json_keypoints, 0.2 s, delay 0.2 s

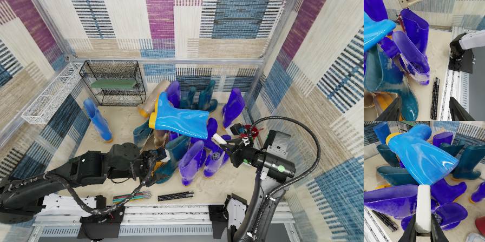R 179 -240 349, 68 56 -47, 64 -76 2, 18. L 100 -7 318, 26 -77 -58, -96 -29 -5, 62. Camera -133 -68 868, 64 -1 -77, -1 -100 1
{"right": {"points": [97.3, -307.7, 405.6, 166.8, -225.9, 348.6, 191.2, -254.9, 349.4]}, "left": {"points": [68.9, 85.5, 387.1, 60.9, -18.9, 315.5, 139.5, 4.5, 319.6]}}

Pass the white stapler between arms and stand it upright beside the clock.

{"right": {"points": [95.5, -342.4, 393.7, 182.5, -278.6, 339.9, 194.5, -299.7, 339.8]}, "left": {"points": [40.3, 60.4, 371.4, 77.3, -48.4, 316.3, 143.3, 6.0, 319.8]}}
